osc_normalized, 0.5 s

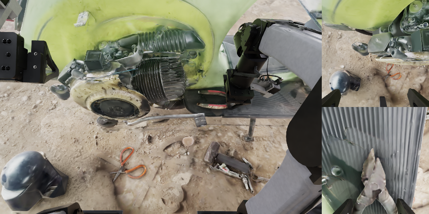R 363 -234 289, -1 -5 -100, -100 9 1, 59. L 272 255 516, 49 1 -87, 1 -100 -1, 92. Camera 47 2 755, 52 0 -86, 1 -100 1

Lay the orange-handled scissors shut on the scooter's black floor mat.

[-0.018, 0.012, 0.132, 0.018, 0.001, 0.011, -0.80, 0.000, 0.000, 0.000, 0.000, 0.000, 0.000, -1.00]
